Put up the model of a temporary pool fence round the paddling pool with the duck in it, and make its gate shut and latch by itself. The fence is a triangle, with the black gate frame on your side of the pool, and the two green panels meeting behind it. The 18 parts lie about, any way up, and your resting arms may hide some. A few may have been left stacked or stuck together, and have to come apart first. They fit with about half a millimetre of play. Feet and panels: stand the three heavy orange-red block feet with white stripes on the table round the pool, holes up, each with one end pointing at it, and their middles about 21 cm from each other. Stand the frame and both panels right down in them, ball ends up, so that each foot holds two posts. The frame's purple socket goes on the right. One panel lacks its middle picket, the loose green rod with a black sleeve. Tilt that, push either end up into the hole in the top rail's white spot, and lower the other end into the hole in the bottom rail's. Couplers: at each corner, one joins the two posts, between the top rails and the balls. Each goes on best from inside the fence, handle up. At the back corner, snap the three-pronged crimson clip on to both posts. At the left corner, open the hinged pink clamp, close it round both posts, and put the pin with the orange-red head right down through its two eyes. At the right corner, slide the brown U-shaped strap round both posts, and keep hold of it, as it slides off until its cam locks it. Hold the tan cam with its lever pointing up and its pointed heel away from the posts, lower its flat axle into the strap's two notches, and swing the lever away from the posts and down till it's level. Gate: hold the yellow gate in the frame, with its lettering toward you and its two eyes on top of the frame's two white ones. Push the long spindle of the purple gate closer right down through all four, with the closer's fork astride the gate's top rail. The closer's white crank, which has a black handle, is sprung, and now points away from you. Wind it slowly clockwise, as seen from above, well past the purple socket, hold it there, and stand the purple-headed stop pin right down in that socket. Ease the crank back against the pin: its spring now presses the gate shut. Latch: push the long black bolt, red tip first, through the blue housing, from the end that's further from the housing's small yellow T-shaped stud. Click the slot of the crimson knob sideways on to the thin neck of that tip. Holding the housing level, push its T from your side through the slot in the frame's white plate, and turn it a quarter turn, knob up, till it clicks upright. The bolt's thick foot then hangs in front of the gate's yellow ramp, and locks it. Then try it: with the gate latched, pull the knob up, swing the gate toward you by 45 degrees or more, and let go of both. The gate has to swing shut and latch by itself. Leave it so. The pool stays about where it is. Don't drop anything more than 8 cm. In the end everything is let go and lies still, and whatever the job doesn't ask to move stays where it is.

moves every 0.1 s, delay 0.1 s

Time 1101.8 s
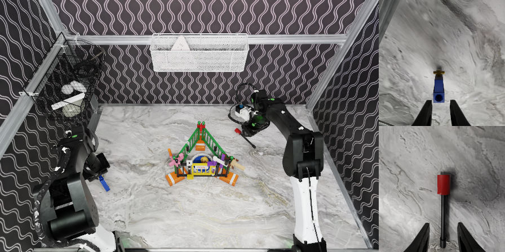C551 R565710411484596524582499558036 L412701354495599508582500557025

L503509491494501499500
L502506493496501500500
L501503496
L501501497
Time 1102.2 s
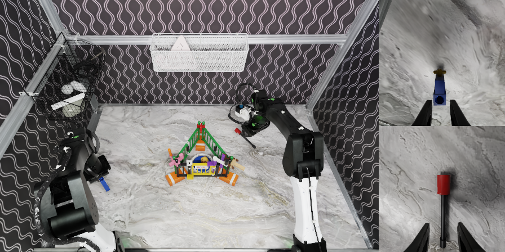C551 R565710411484596524582499558036 L413704352495600505583501556025

L501500498
hold
hold
hold
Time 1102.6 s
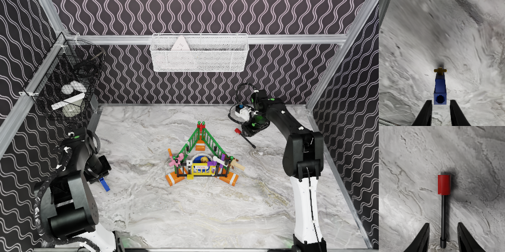C551 R564710411484596524582500558036 L413704352495600504583502556025

hold
hold
L500491501501500500514
L500481502501500500514
L499484504502500500507
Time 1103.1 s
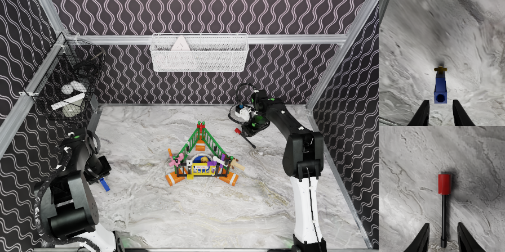C551 R564710411484596523582500558036 L413703351495600502583503556038

L497488508504500501500
L498496506504500501500
L499500504503500500500
L499503503502500500500
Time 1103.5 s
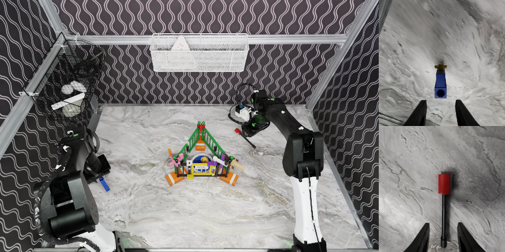C551 R565710411484596523582500558036 L413702351495600503583502556039

L499505502
L499506502501499500500
L499504503
L498501504
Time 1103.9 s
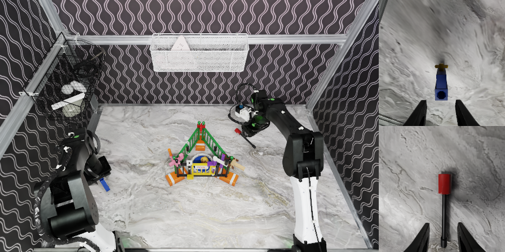C551 R565710411484596523582500558036 L413704351496600502583503556039

L498501504
L498500504
L498500504
L498500504
L498500504
L499500503
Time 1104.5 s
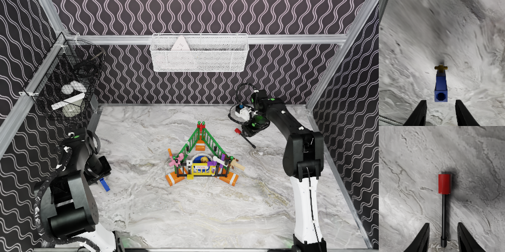C551 R565710411484596523582500558036 L413704351495600503583502556039

hold
hold
hold
hold
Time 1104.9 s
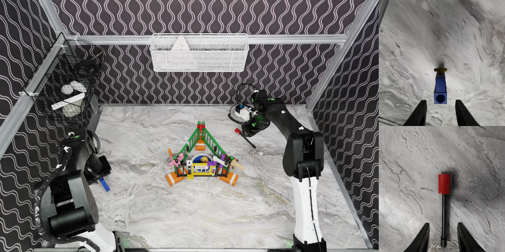C551 R565710411484596523582500558036 L413704352495600503583502556039

R500509506503501501491 L498510504503500501500
R500518513505501502491 L496520508505501502500
R497523513505501502494 L496525507504501501500
R494523514504501502500 L497523506
R494524511 L498519503501501500500
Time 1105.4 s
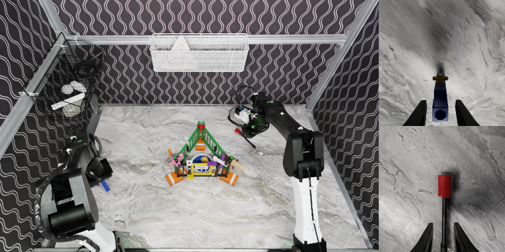C551 R564714412483595526581499558027 L413711352495600504583502556039

R496528507499501500500 L501517497498501499500
R498528504 L501512497
R498527502497501500500 L501507497
R498523502 L500502499
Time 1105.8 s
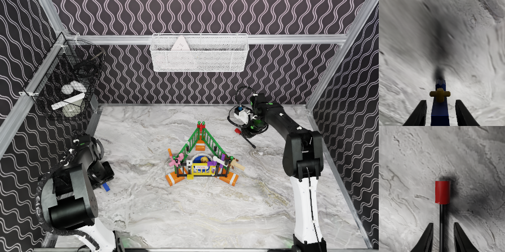C551 R564716413483595527581499558027 L413715352495600503583502556039

R498520503
R498520502
R498520501
R498518501
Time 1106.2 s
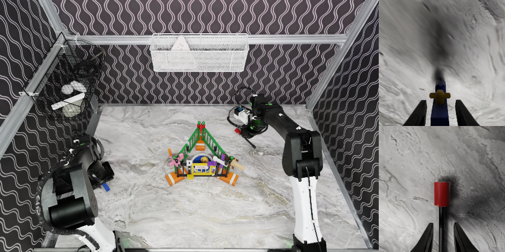C551 R564717413483595527581498558027 L413715352495600503583502556039

R498512500
R498504501
R498499501
hold
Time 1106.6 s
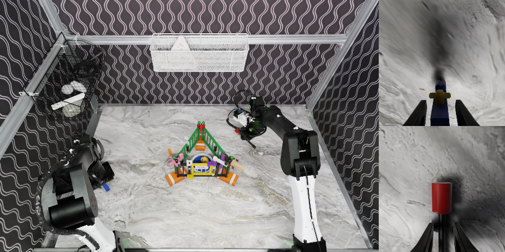C551 R564721413483595525582500557027 L413715352495600503583502555039

hold
R499500500500500500473 L500500499501499500469
R500500500500500500473 L500500499500499500468
R501500500500500500490 L500499500501499500484
